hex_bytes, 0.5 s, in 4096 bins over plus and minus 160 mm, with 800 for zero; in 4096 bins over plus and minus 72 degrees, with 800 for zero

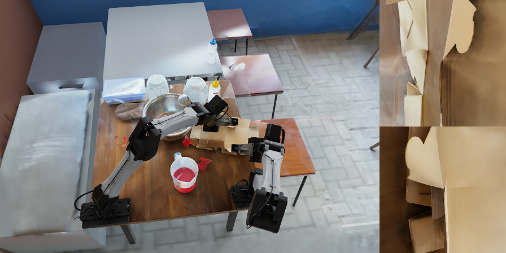R 259 1037 589, -27 82 51, 9 -50 86, 1. L 124 1028 725, 31 84 45, -10 50 -86, 2. Camera 1111, 0 83 56, 100 0 0

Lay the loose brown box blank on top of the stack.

7D97A88788017FB7FBD3A7DB8478798067FA801D3E
